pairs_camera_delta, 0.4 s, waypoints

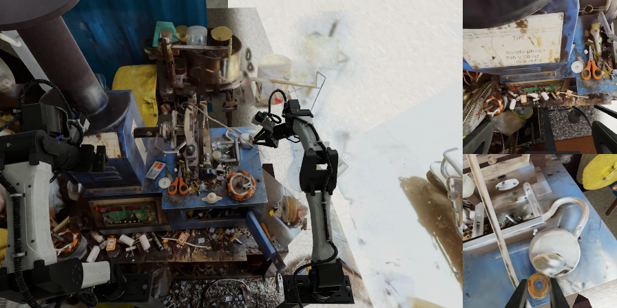R 102 -57 1118, -80 26 54, 22 -71 66, 21. L -390 19 747, -1 12 99, 100 1 1, 94. Camera 933, 2 -57 -82

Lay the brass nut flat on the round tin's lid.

R: position x=-4 y=-28 z=-8 rotation rx=+6.8 ry=+0.6 rz=+0.0 grip=-3 | L: position x=+0 y=+0 z=+0
